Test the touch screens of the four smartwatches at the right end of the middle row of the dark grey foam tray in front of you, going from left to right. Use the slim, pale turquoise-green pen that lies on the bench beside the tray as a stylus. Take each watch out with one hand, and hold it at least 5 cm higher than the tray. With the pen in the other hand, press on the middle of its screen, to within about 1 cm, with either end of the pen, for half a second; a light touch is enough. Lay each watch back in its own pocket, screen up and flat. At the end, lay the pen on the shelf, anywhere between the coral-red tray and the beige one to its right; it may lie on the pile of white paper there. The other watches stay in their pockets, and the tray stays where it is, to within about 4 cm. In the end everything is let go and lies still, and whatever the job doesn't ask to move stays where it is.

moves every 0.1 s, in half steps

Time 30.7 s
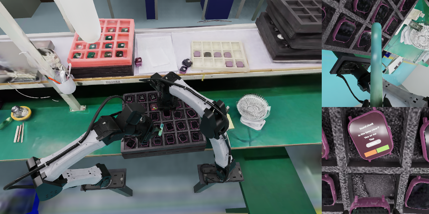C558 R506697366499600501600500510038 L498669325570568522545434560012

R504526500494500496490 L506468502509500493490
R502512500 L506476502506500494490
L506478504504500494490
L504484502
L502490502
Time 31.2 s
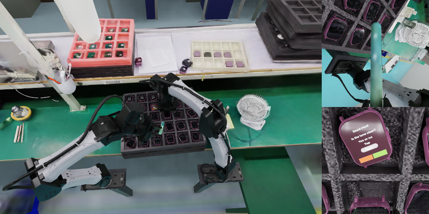C558 R506700366501600499600499510038 L499666326571566524543431558011

hold
hold
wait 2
R500508502
R502518502
R502522502
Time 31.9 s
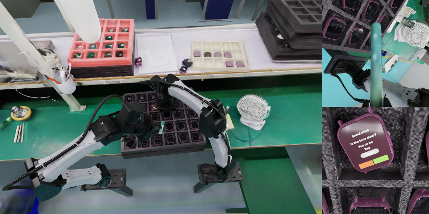C558 R506701367501600500600499509038 L499666326572565525543431558011

R502522498
R500512498
R500506496
R500504498
R500508496
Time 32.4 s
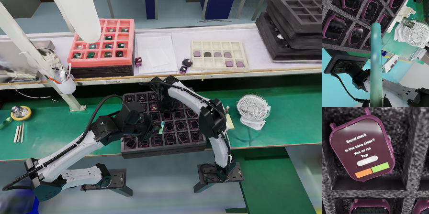C558 R506704367501600499600499509038 L499666326572565525543431558011

R500508498502500500506
R500506498
R500506498500500500514 L524498504
R498506500500500500507 L548494506
R498496500 L569494509
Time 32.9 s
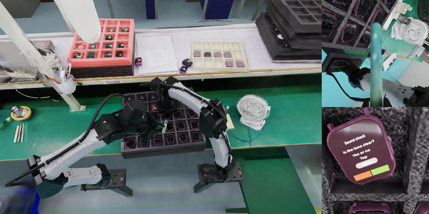C558 R506705367501600500600499509047 L504663326573564524543430557011

R496484502 L575502512
R496468504 L571500513
R494450506 L565500513
R527452510502514502500 L539502509
R561462511504526502500 L518506505
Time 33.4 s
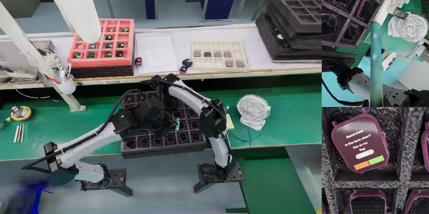C558 R508702367502600498600498507046 L517662328573564523543430558011

R586472509502534502500 L504508504
R590466503504536504500 L504508502
R552462504510526507500 L504508502
R520466500508514507500 L504510500
R500474498508506505500 L502508500
